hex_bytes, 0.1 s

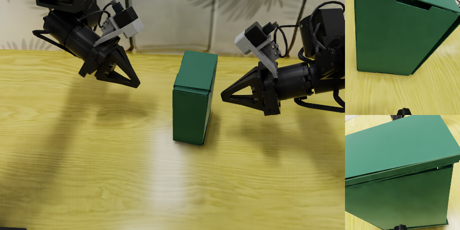R 105 412 418, -89 43 14, 27 27 92, 0. L -76 416 461, 79 48 -39, -27 -30 -91, 0. Camera 514, 0 75 67, 100 0 0

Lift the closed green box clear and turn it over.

8277F37F97E88167CCFFF81A80581480780A81DFFF
